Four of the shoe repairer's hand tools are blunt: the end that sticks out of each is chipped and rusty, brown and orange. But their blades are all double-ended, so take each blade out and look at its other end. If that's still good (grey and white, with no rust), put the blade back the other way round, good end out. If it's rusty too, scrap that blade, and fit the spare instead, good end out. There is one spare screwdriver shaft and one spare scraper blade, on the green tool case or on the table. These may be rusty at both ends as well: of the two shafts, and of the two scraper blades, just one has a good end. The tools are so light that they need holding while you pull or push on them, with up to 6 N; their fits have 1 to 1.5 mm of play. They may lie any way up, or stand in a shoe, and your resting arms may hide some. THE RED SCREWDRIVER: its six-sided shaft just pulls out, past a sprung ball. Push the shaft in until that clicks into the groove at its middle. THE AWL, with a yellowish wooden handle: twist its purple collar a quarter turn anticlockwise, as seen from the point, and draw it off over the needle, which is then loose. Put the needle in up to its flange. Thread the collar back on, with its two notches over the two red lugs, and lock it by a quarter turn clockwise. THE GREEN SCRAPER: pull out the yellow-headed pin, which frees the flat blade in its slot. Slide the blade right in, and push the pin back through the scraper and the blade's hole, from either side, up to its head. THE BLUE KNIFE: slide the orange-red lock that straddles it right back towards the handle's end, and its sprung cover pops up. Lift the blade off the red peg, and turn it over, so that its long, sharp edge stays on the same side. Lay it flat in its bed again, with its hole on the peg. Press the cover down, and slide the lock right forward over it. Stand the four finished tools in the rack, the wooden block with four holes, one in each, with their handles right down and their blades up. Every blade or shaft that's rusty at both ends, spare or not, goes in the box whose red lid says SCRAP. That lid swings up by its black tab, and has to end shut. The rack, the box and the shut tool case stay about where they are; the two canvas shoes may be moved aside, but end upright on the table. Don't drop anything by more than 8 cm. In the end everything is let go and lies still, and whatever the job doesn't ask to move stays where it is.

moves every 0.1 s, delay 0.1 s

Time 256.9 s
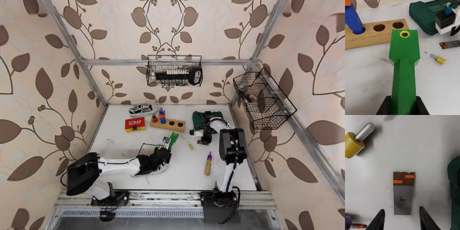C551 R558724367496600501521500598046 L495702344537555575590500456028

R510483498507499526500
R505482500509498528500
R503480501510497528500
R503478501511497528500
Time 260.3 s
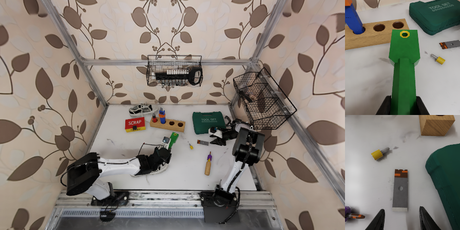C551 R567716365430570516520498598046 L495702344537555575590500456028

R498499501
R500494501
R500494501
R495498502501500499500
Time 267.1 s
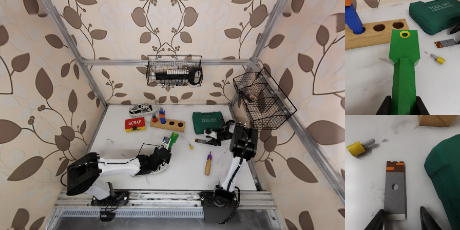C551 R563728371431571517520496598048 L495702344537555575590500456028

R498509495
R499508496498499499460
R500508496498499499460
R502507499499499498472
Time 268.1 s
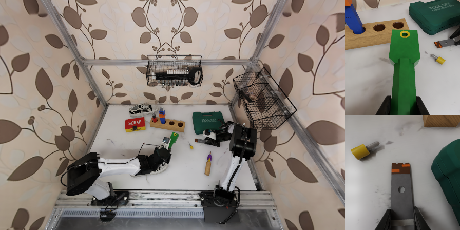C551 R561730370429569515520499598029 L495702344537555575590500456028

R482461502
R491464504
R502472505503504500490
R505478505503504501490
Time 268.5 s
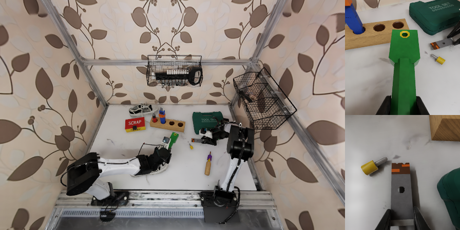C551 R554725369431571510515501599029 L495702344537555575590500456028

R505478506503503501490
R505478506504503501490
R504479506504502501490
R503484506503502501490
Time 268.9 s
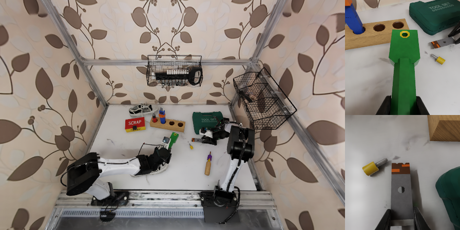C551 R555723369431572511517501599029 L495702344537555575590500456028

R501491504
R499497501
R498500499
R498500500
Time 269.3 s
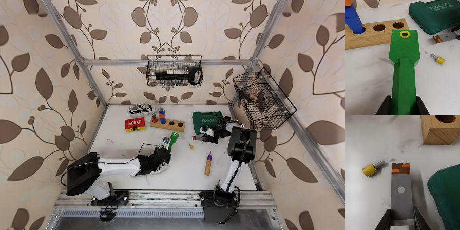C551 R556720370432572513518499598029 L495702344537555575590500456028

hold
hold
hold
hold
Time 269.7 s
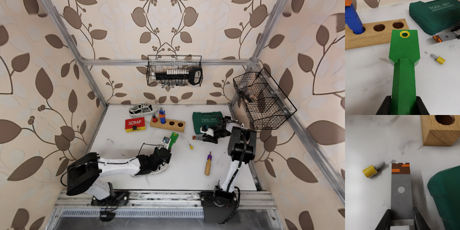C551 R555719370431571513519499598029 L495702344537555575590500456028

hold
R489492502500495500490 L491498510500506500490
R477483505500490499490 L482496518500511501490
R474479506501488499490 L480494521501514500490
R464482504500483499490 L481490518502520499490
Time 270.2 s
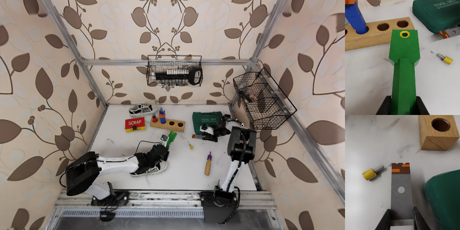C551 R553715372431571513516498599029 L490704349536557574589501455028

R460488500497481499490 L486488515502526497490
R467495498496484499490 L493489509502526497490
R465500497496483499490 L492493507502528498490
R464503496495481498490 L493497504503532497490
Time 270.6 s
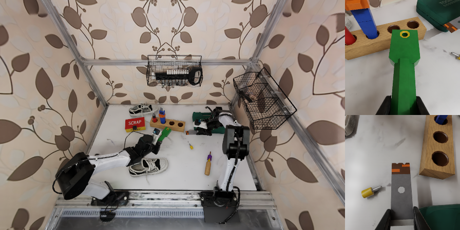C551 R542708376430571503499495600029 L480703358545558568583501445028

R471505498496484498490 L498497498503528497490
R467509499497483498490 L495502496503529497490
R466513497496482497490 L497506493503532497490
R473514498497484497490 L501507491502528497490
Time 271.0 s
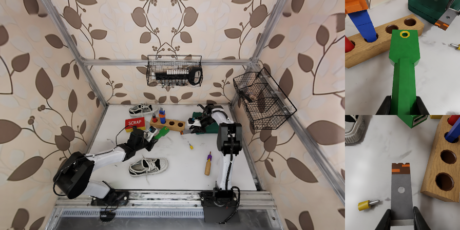C551 R531707378430571492484496599029 L474704361557558558571501429028

R470520498497483497490 L497515489501528497490
R470525496497482496490 L498518484501530497490
R475525498497484496490 L501516483501528496490
R484522494497488496490 L498519482501521496490
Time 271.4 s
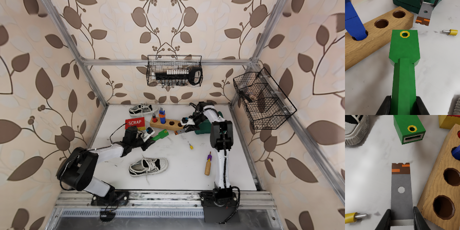C551 R521710381431570482470495595029 L469710362567559545555501417028

R495516489497492496490 L501518479501516496490
R502510491498496496490 L501519478501512496490
R503510494498496496490 L502516481501510496490
R503510494498497496490 L503507488501508495490
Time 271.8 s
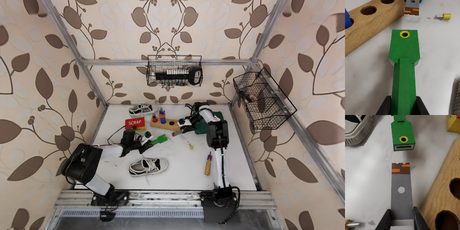C551 R518712381433570477464496593029 L466717359571559538547500412028

R503510495499497496490 L506498492502507495490
R497510493499497496490 L507495493501506495490
R492509492498498497490 L507496491500506495490
R489508491498499498490 L507497491500506495490
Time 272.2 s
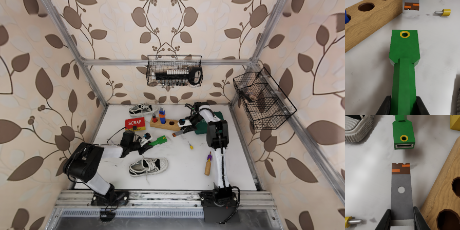C551 R518713380435572476463496593029 L466719358572559538546502411028

R488507492 L507497491499506496490
R489505494 L506498491499505496490
R490501497 L504499493499504497490
R489498498 L502500495
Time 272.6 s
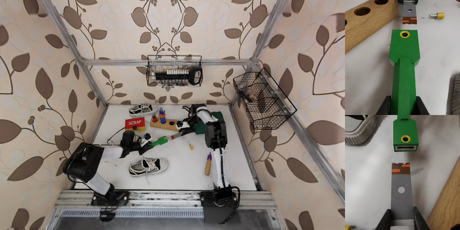C551 R515716377436572473460500592029 L467718357575556535542501409028

R490495499 L501500498
R492493500
R495492501
R497491502
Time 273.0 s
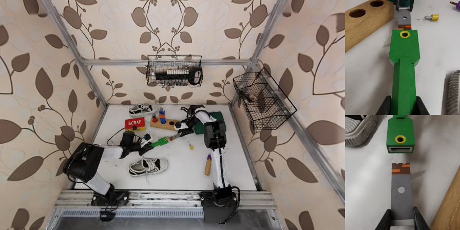C551 R513717376437572472460501592029 L468718355576555533540500408028

R497490502
R497490501
R497490501
R498491501
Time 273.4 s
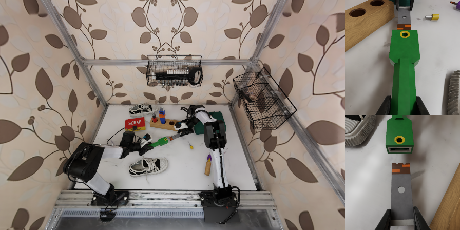C551 R513717376437572473461501592029 L467718355576555533540499408028

R498495501
hold
hold
hold
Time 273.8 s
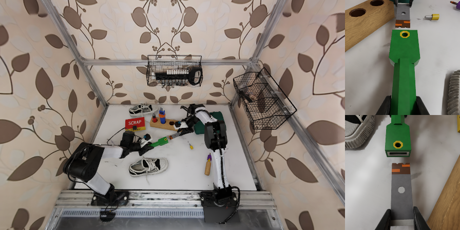C551 R512715377436573475462498592029 L467718355576555533540499408028

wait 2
R499503497497499502490
R499505496496499504490
R498506495495499505490
R496506494495499505490
R494507493495500504490
R493508493495500503490
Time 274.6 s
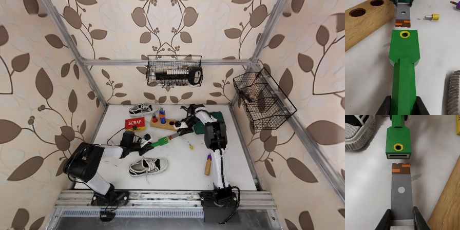C551 R512714376435571474462498592029 L467718355576555533540499408028

R494507494496500502490
R494504498497500503490
R496504499498500503490
R498504500498500502490
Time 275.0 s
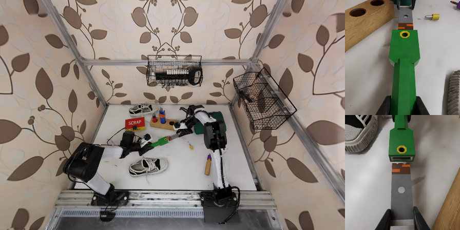C551 R511715374435571472461500592029 L467718356576555533540499409028

R498504500498500502490
R498504499498500502490
R498504500498500502490
R499505500
R500505500
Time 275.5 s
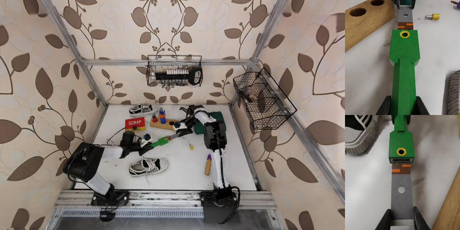C551 R510715374434569472461500592029 L467718356576555534541499409028

R500505500
hold
hold
R501498501
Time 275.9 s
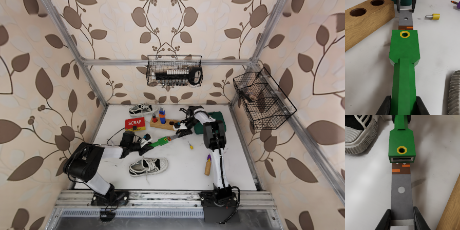C551 R510716374433569471461501592029 L467718356576555534541499409028

R501498501
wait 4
R498499499500500499490
R495499499501500498490
R495499499
R495499499
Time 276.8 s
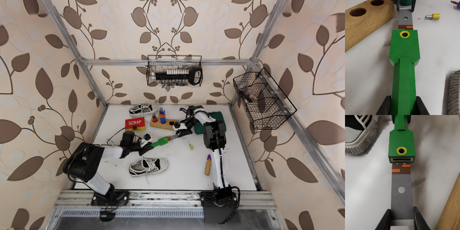C551 R510716374433569471461501592029 L467718356576555534541499409028

R496499500
R498499500
R498499501
R498499501
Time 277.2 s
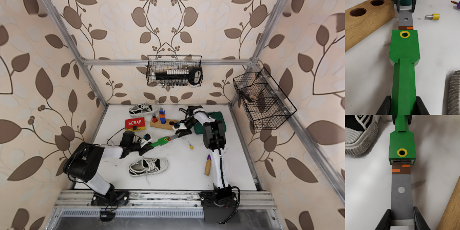C551 R509716374433569471460501592029 L467718356576555534541499409028

hold
hold
R498499499
R497499498
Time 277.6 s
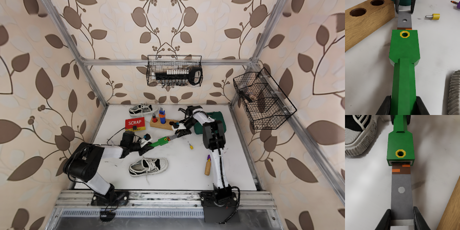C551 R508716374434569471461501592029 L467718356576556534541499409028

R497498497
R498497497
R499496497 L501498500
R499496498 L501498500
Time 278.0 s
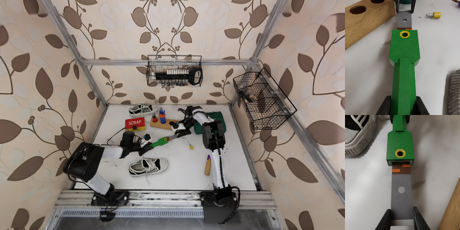C551 R508717374434570471461501592029 L467719356576556534541499409028

R497496497 L501498500
R494496496 L501498500
R493497495 L501498500
R493498496 L501498500
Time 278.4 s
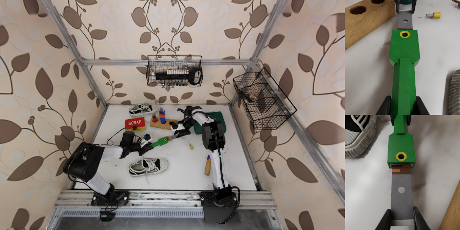C551 R507717373434570471461501592029 L467719356576556534541499409028

R490499494 L501498500
R485499493
R488499495
R487500495
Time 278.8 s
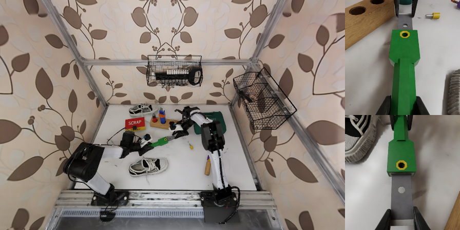C551 R504716372435570472461500592029 L467719355576556533541499409028

R489500495
R490500496
R493500497
R493500498
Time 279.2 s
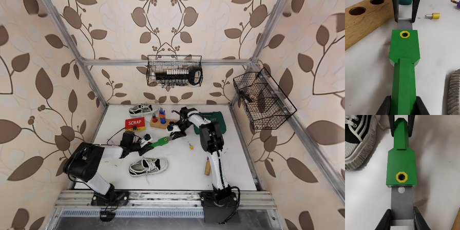C551 R499716369435570471460500592029 L467719355576556533541499409028

R494500498
R493500497
R492500497
R492500497
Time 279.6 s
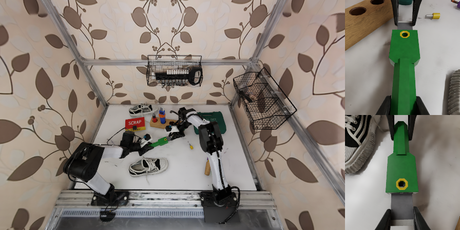C551 R497716369435570472461501592029 L467719356576556533541499409028

R495500498
R498500499
R498500499
R498500499
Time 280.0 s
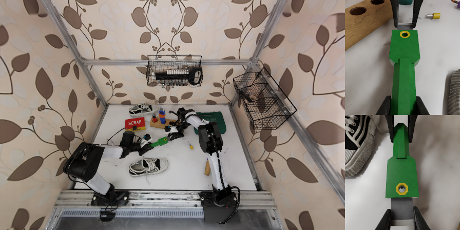C551 R496716368435570472461501592029 L467719356576556533541499409028

R498500499
R498500499
R498500499
R498500499
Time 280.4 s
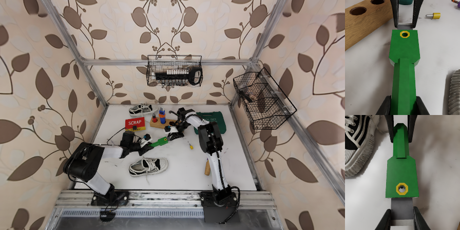C551 R496716368435571472461500592029 L467719356576556534541499409028

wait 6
R499499499499500500518
R499499499499500500518
R499499499499500500517
R502499501
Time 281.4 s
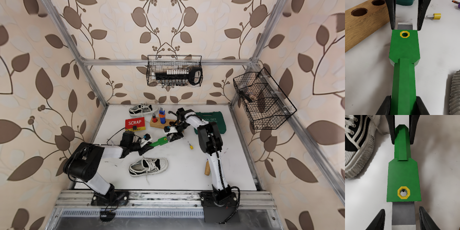C551 R494716367435570471460500592045 L467718356576555534541500409028

R506500504 L500502498
R507500505 L500503498
R505500504 L499503498
R520483510 L499502498
R535466516 L499503498
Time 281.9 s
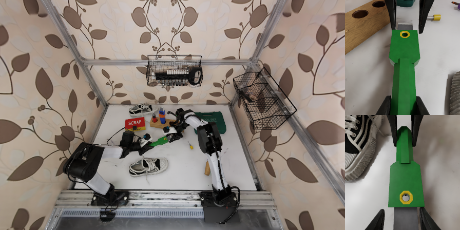C551 R494716367435570470460501592046 L467718356576555534541501409028

R531469515 L500503498
R520483506 L500503498
R506499492498496499500 L499502498
R497503489498495499500 L499502499
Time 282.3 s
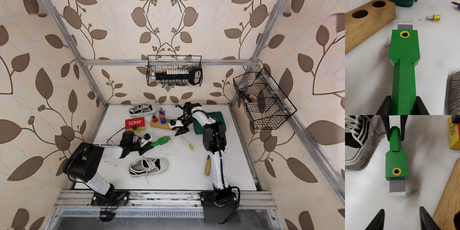C551 R504707374433570475465500594046 L467718356576555534541500409028

R496503493499496499500 L499502499
R496503495500497500500
R497503497
R498503499
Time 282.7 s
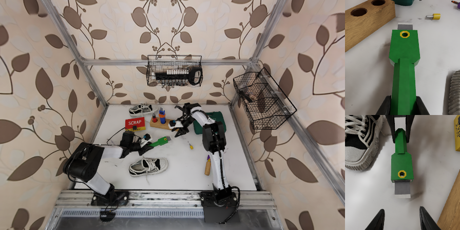C551 R503707371434570472462502593046 L467718356576555534541500409028

R499503500485515493500
R500503501469532486500
R500503501456546481500
R500503501449554478500
